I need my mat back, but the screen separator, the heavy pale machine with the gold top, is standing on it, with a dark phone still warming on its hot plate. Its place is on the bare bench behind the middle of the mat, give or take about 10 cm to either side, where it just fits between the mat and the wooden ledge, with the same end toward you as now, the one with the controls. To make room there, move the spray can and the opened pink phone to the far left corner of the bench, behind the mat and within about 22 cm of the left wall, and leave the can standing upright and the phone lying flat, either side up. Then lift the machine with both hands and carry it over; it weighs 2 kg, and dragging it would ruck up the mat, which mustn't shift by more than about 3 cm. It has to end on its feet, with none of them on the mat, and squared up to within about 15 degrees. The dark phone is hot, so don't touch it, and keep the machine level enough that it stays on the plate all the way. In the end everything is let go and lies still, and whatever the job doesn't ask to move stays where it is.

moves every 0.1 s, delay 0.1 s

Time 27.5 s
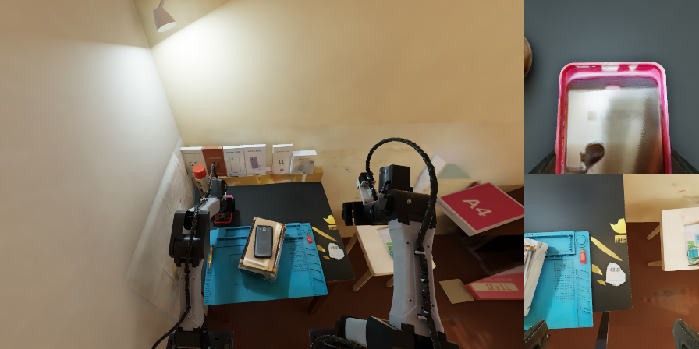C546 R575646343498587549600501502093 L452720405498585553600500504078

L495498505503499500490
L495500504503499501490
L496502504503499501490
L496502504
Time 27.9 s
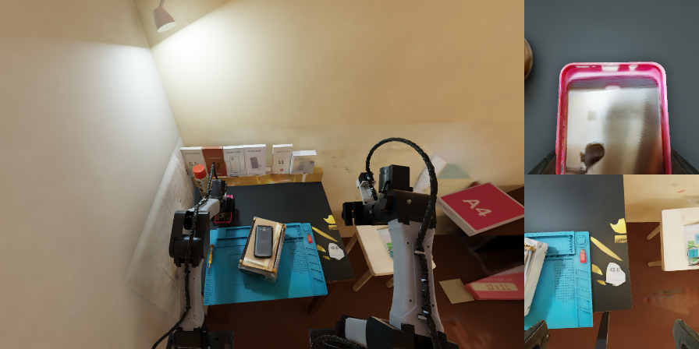C546 R575646343498587549600501502093 L452720406498584554600500504078

L496501503
L496501503
L496501503
L496501502
L496501502
L496501502
